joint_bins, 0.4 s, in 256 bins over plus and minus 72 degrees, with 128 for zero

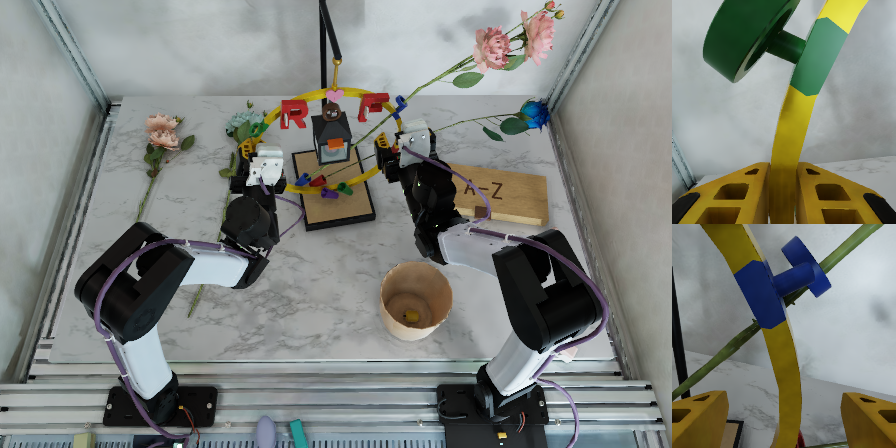R joints 25 97 46 50 12 -7, 464 -143 221, 98 19 -1, 19 -97 12, 57. L joints -35 103 42 78 -43 27, 423 136 242, 97 14 20, 19 -95 -26, 10. Camera -158 -9 950, 50 -1 -87, -1 -100 1

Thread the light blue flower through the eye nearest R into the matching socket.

127 130 130 127 127 128 158 128 128 128 128 128 128 0
